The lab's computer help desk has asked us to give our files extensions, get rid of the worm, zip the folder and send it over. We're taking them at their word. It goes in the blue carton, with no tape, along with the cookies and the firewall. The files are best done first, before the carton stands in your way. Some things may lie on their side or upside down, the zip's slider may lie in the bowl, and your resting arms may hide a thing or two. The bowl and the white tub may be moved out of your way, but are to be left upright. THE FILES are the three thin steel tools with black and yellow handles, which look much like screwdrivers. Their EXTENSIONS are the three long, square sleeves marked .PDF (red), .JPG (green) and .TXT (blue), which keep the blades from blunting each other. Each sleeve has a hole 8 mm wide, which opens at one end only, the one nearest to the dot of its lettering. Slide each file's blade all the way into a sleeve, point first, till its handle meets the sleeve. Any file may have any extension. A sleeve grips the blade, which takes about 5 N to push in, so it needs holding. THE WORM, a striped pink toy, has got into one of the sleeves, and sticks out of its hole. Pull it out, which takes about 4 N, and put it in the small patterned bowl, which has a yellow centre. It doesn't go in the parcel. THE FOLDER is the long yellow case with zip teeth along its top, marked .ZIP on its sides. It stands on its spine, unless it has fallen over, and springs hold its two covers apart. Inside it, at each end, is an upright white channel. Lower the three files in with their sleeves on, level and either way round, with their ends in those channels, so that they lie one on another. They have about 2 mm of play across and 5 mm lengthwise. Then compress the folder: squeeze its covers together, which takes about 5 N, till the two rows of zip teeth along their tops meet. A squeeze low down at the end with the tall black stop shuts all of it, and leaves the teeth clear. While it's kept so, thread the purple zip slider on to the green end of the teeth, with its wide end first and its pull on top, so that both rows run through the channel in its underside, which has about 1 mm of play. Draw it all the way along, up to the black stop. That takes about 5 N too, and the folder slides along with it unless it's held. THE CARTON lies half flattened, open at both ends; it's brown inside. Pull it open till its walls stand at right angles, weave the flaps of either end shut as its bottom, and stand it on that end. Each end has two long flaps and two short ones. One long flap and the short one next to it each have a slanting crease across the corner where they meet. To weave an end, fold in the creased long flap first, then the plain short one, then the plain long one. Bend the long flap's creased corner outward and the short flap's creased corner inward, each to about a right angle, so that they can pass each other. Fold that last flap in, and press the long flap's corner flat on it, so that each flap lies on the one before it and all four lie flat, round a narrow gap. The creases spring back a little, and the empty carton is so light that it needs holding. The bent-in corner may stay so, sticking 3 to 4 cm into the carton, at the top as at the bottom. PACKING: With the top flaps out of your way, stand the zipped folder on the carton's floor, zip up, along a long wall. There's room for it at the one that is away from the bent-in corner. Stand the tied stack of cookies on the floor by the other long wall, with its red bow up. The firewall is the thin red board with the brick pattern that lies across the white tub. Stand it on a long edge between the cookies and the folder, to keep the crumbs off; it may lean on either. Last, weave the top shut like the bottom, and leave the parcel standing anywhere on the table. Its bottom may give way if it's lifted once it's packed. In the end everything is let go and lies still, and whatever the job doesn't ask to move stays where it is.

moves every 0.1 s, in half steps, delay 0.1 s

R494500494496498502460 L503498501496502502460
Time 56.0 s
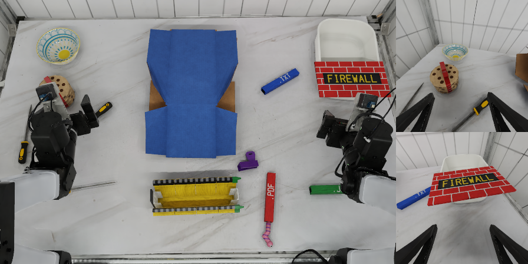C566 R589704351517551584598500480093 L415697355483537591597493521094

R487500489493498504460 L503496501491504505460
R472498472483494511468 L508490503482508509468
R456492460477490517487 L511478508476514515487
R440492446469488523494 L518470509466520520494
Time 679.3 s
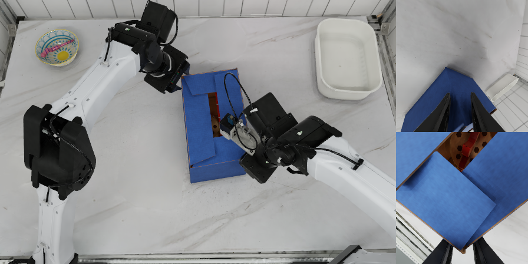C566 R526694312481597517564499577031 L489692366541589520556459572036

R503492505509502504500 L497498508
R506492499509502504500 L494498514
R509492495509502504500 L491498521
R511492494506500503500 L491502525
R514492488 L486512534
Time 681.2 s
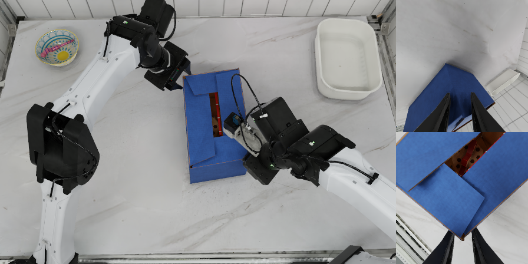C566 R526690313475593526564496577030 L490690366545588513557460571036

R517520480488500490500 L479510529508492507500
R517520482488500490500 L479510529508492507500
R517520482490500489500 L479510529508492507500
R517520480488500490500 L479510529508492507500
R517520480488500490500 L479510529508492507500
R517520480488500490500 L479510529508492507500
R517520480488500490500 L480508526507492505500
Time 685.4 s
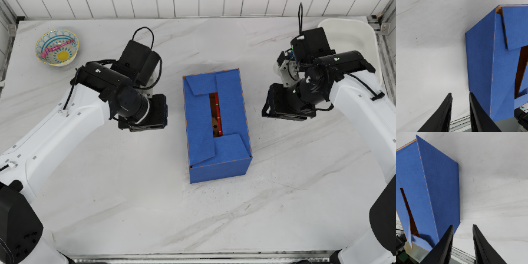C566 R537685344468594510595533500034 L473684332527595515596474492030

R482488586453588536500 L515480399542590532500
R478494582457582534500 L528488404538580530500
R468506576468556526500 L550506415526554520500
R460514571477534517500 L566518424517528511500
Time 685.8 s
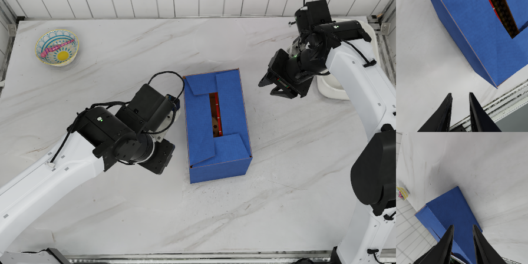C566 R535683363458590509579542455034 L475683314520596521584494446030

R458516563485516510500 L572524448513510502500
R460518553490508507500 L571524463508498498500
R459518533491504505500 L556526500505492497500
R457516521491500505500 L543530525505490497500
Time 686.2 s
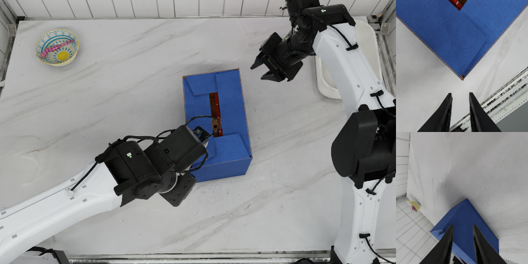C566 R531686376456589510572542445034 L485686304519595523577500436030

R449518511493500504500 L531522533505492497500
R444522505493500504500 L526510532506494494500
R445522495495500503500 L518498525506496494500
R449520498 L515494519504496495500
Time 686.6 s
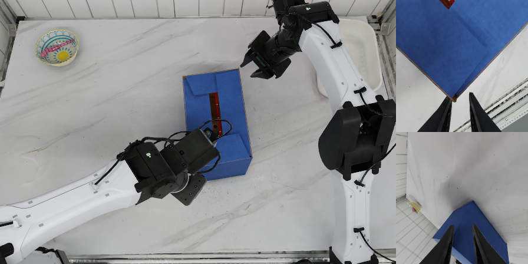C566 R526688378455589509572542444034 L489691306518596523578501437030

R467512502 L512492514503496496500
R481512503 L511492512
R491512505 L511492512
R494512501 L513490511
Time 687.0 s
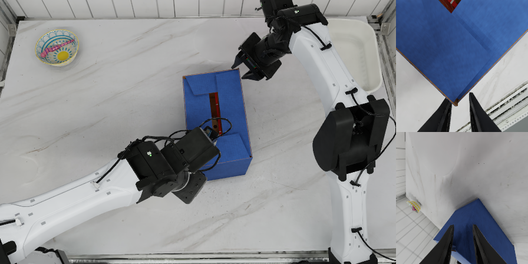C566 R521689378454588508571542444034 L489692307518595524578500438030

R494512501 L513490511
R494512501 L512490510
R494510501 L513490511504498495500
R494510501 L513490511504498495500
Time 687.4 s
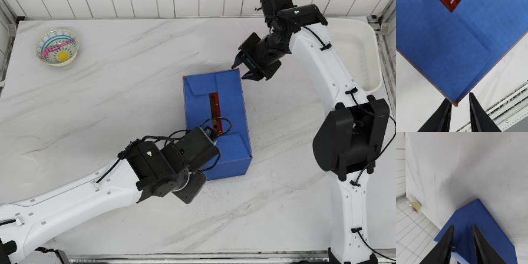C566 R521690378454588508571542444034 L489692307518595524578500438030

R494510501 L512490510
R494510501 L510490511
R494510501 L510490511
R496510500 L509490509
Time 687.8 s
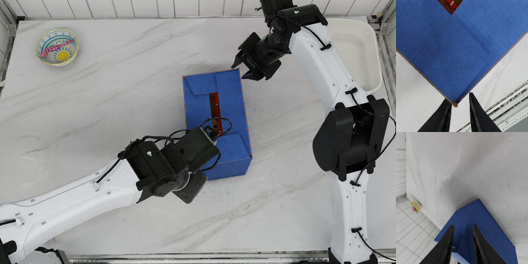C566 R520690378454588509571542444034 L489692307519595524578500438030

R495510498 L509490509
R496508500 L510490511
R497506499 L509490509
R497506499 L509490509
R497504499 L509490509
R497504499 L510490511
R497504499 L509490509
R497504499 L509490509
R497504499 L509490509
R497504499 L509490509
R497504499 L509490509
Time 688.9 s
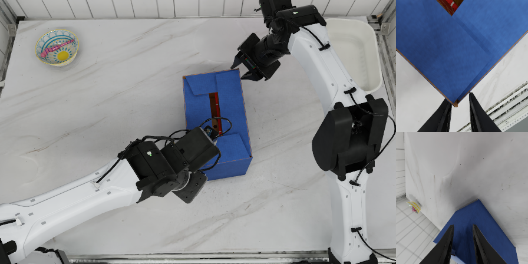C566 R520691378454588508571542443034 L489692307519595524578500438030

L509490509
L508492507
L506496506
L504500503
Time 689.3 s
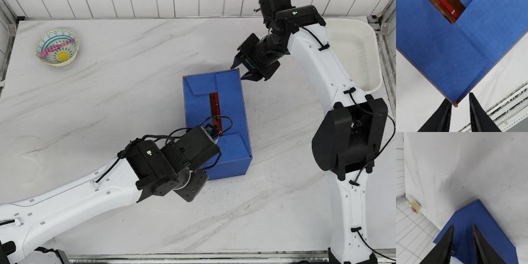C566 R520691378454588508571542443035 L490691308520595525578500438030

hold
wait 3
R498500496 L502500504
R497500495 L504500507
R495498491 L503498510
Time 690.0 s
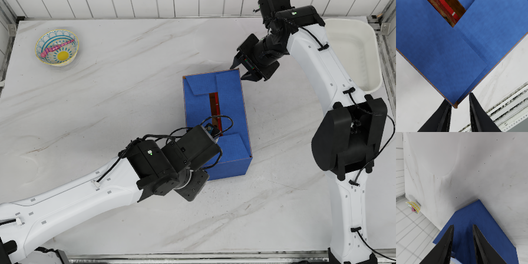C566 R520691378454588508571542443035 L490691308520595525579500438030

R495492491 L502500512
R496488488 L502500512
R495484482 L501500511
R497478477 L503500510
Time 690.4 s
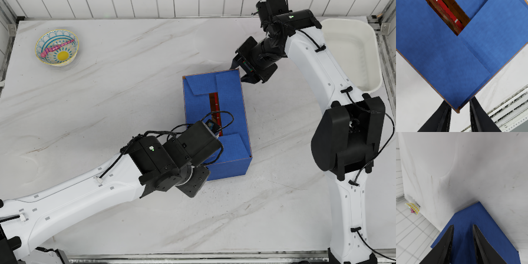C566 R519694378454588508570542443035 L491691310519595526580500440030

R497476472 L503500510
R495476469 L505500509
R493476465 L507500512
R494474467 L507500512
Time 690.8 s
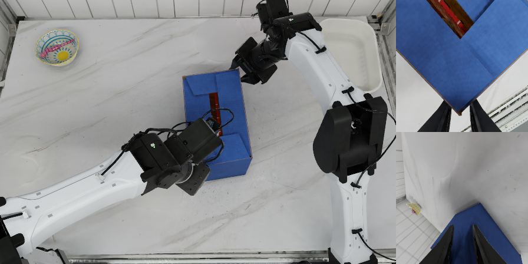C566 R519694379454588510570543443035 L491691311519595525580500440030

R492474468496496500500 L506500511
R491476466494494501500 L507500512
R493474465494496501500 L507500512
R493476465493496499500 L507500512
R493476465493494499500 L507500512
R494474467494494501500 L507500512
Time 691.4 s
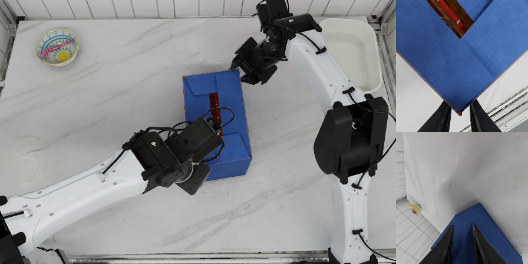C566 R519694379454588511569544443035 L491690311518595524580500440030

R492474468496494500500 L506500511
R491474466494494501500 L506500511
R491474466494494501500 L506500511
R494476467494494501500 L507500510
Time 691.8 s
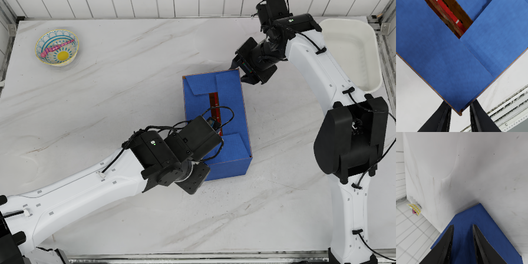C566 R519694379454588511569544443035 L491690311519595524579500438030

R494474467494494501500 L507500510
R493474465494494501500 L507500510
R491474466494494501500 L507500510
R491474466494494501500 L506500508
R494474467494494501500 L506500508
R493474465494494501500 L506500508
R493474465494494501500 L506500508
R491474466494494501500 L506500508
R493474465494494501500 L506500508
R493474465494494501500 L506500508
R493474465494494501500 L506500506
R493474465494494501500 L506500506
R491476466494494501500 L506500506
R493476465494494501500 L506500506
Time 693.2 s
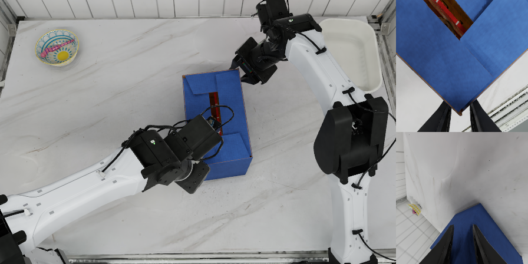C566 R519694379454588512569544443035 L491691312519595524578500438030

R492478468494494501500 L506500506
R490480469494494501500 L505498504
R490480469494494501500 L505500504
R490478469494494501500 L505498504
R490480469494494501500 L505498504
R490480469492494502500 L505498504
R490480469492494502500 L505498504
R490478469492494502500 L505498504
R490478469492494502500 L505498504
R490478469492494502500 L505498504
R507484492496498502500 L499496494
R523490513500500500500 L496492484
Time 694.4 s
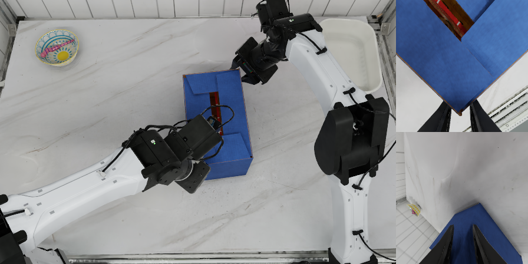C566 R520694378455589512570543443035 L491691312519595524578500438031

R540484520 L487486466
R556482529 L476480447
R576480519 L458468441
R593484510 L440456439
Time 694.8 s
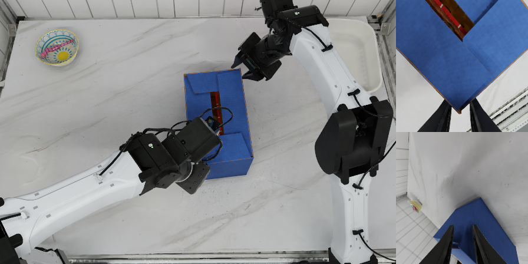C566 R521688377454588510571543445035 L491690311522594528579500439030

R590484500 L433460442492500506500
R582468488507500496500 L417464449489500513500
R575450483514498497500 L401468453484502517500
R571440480518496495500 L391464460484502517500
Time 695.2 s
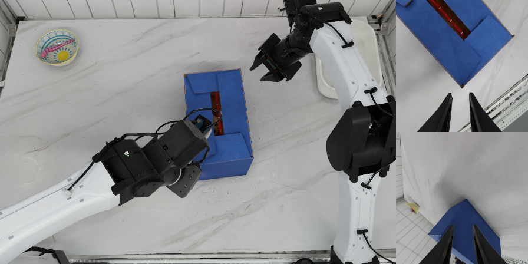C566 R532688375456589506571539442035 L488682309526591532580498439030

R570444483527492490500 L389460466489504510500
R566460483532488483500 L396458469495508503500
R561474486531486481500 L409466469498510501500
R557474497536486479500 L410482471498512501500
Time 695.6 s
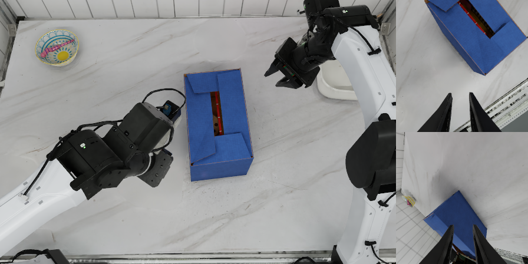C566 R539681366457590507575540447035 L475675313523590536583501444030

R561474504540486477500 L413496472496512500500
R562476501539486475500 L415500477497512499500
R565472499542486473500 L422492480500514496500
R567470498544484472500 L430488483503516492500
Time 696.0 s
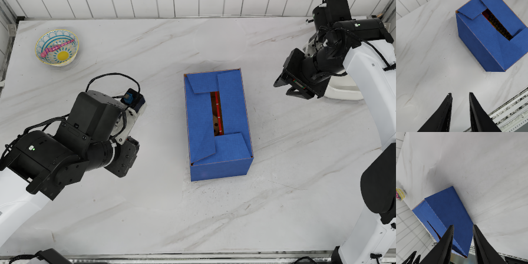C566 R544678357465593513585537462035 L458669318524586545585503448030

R563472503542488476500 L447492481502518490500
R566468501544484472500 L455494479502520490500
R570468495548482470500 L461494478502522487500
R576466485550480467500 L465494478502520487500
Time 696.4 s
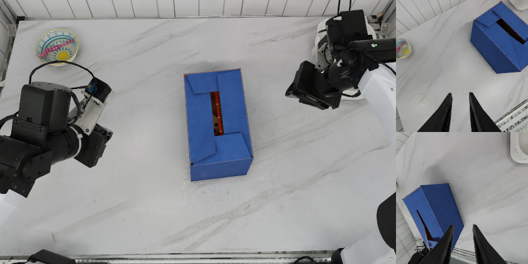C566 R550676348472594522592533476035 L445666324526582552586505450030

R579458483552478466500 L478496475500520487500
R578454486553476463500 L501500468498522488500
R575458488551476464500 L511502465496520488500
R559470505541484471500 L521506459493520490500
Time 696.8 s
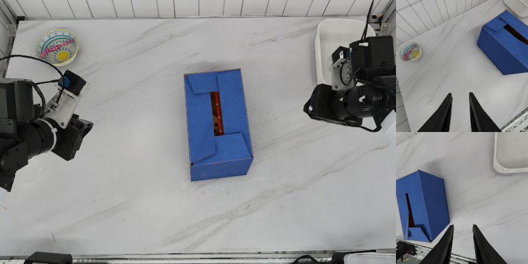C566 R557672339479592534597524493035 L437664327528578556586505450030

R554472508538486473500 L523508458491516491500
R551472511534488475500 L524510456489514492500
R551474507533490476500 L522512457489512492500
R546470514531494481500 L522512457489512492500
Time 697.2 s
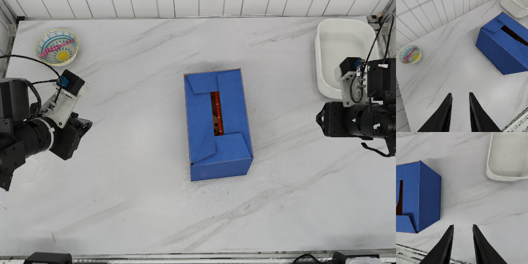C566 R564670331485588544599512508035 L436663327530577557585506447030

R541472517529496482500 L522512457489512492500
R540476520526498484500 L522512457487512493500
R537480519525500487500 L521512455486510491500
R536478522523500488500 L521514455486510491500
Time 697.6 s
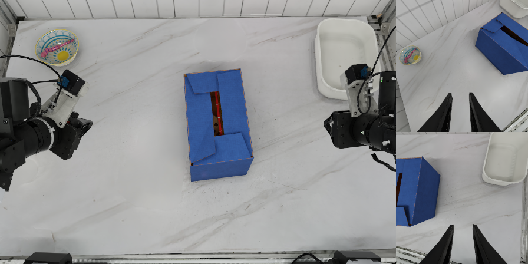C566 R567669328487586550599506515035 L437663328531576557584506447030

R534476521523500488500 L521512455486510491500
R529478525520502491500 L521512455486510491500
R528478524520502491500 L520514456486510491500
R530478523520502491500 L520514456487510493500
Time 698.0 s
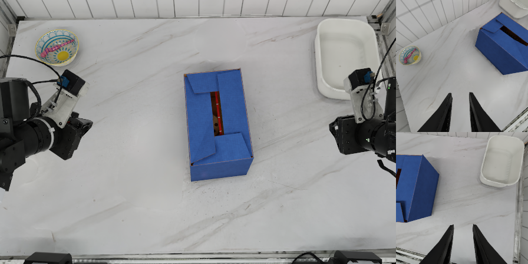C566 R568668326489584553598501519035 L437663328531576557584506447030

R527478526520504494500 L520514456487510493500
R524478528518504495500 L521514455487510493500
R521482532517506498500 L521514455487510493500
R520482533517506498500 L521514455487510493500
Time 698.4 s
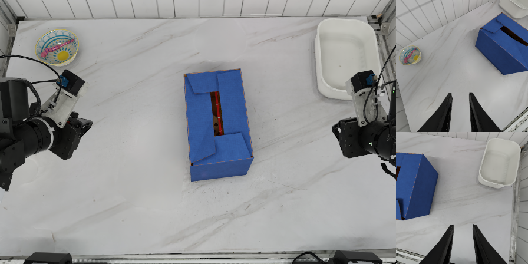C566 R570668325490583554598499520035 L437663328531576557584506447030

R520482533515506499500 L521514455487510493500
R520480533515506499500 L521514455487510493500
R520480533515508499500 L519512458487510493500
R520480533515508499500 L514512467488508495500
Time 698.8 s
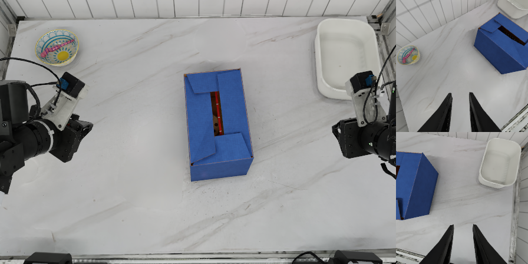C566 R570668325490583554598499521035 L437663326533576556584504446030

R520480533515508499500 L510512477489506497500
R520480533515508499500 L507512483490504498500
R520480533515508499500 L505512484490502498500
R520480533515508499500 L506512486493502499500
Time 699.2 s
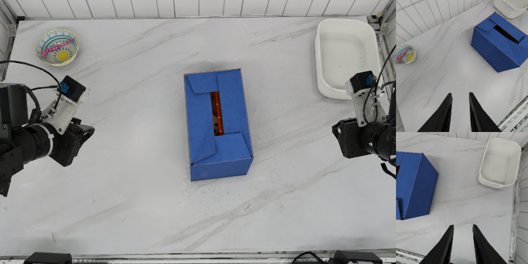C566 R570668325490583554598498520035 L438663324535576554583502444030

R518482529515506499500 L506510486493502499500
R513484525512504498500 L504510486493502499500
R507490517508502498500 L504508486493502499500
R504494512 L504508486493502499500
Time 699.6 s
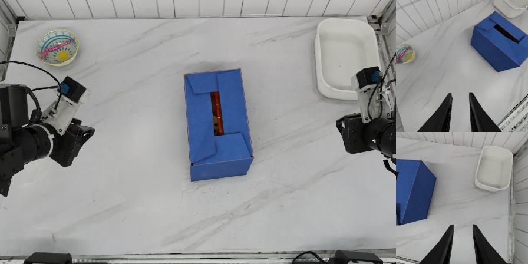C566 R572667327491581558598497518035 L438663324535577554583502444030

R503496510 L505508488493502499500
R503496510 L505508488493502499500
R503496510 L505508488493502499500
R505496509 L505508488493502499500
R503496510 L504508486493502499500
R505496509 L505506488
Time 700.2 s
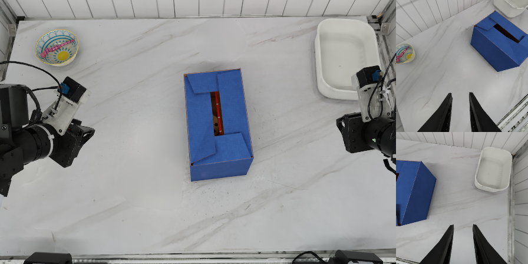C566 R572666328492580559598497518035 L438664323535577553583501444030

R504498507 L504504491
R504498507 L504502495
R504498507 L503502496
R504498507 L503502496
